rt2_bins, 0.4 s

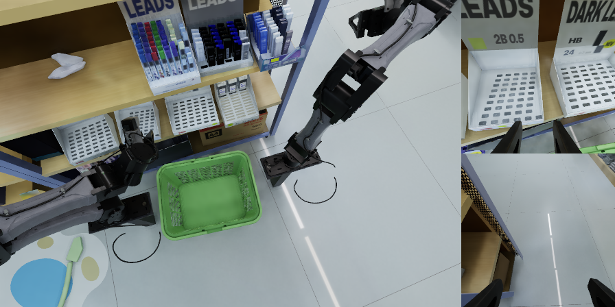R 273 -583 647, 84 0 -54, 0 -100 1, 92. L 197 149 452, 87 -24 -43, -24 -97 5, 33. Camera -207 -16 1168, 34 -10 -94, -30 -96 0

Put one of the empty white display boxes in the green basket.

0 128 128 128 128 128 128 0 133 118 105 127 125 125 165
